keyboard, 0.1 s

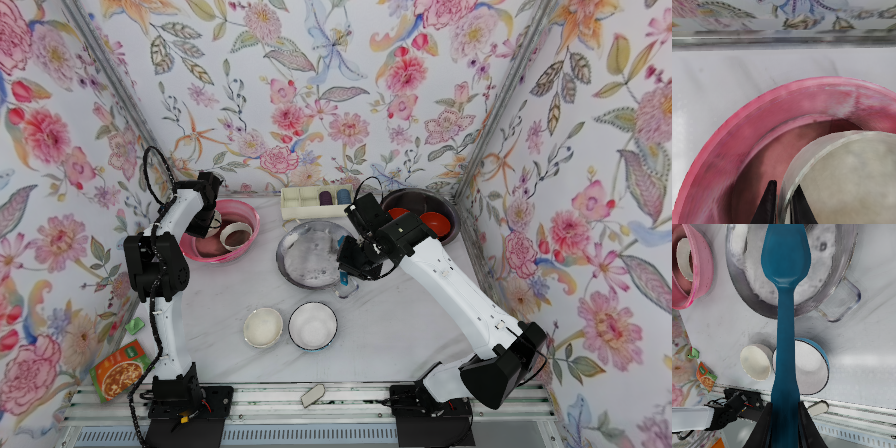R 22 607 367, -41 88 24, 86 46 -22, 19. L -466 755 591, -50 86 12, 9 -8 99, 10. Camera 872, 0 77 64, 100 0 0

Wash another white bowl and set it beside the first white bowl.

R> x19 L> d7 r10 e4 j1 x10
